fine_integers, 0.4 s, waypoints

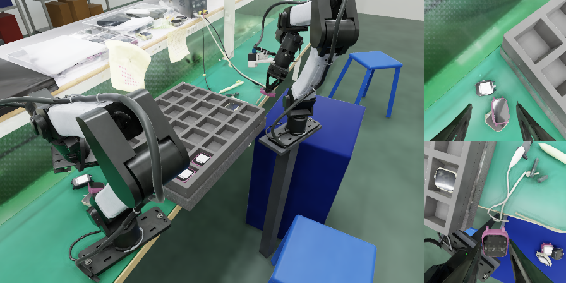R 155 -344 98, 16 34 -93, 57 -80 -19, 41. L 214 301 82, 46 -17 -87, -38 -92 -2, 70. Camera -402 403 581, 59 -51 -62, -65 -76 0
15491,-34375,9823,-27131,-8257,-3646,4092,21429,30117,8240,29080,-5893,7680,6970

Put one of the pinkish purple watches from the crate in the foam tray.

14591,-28434,13173,-23406,-18262,-2388,3478,22455,32218,6029,29670,-3153,7600,6962
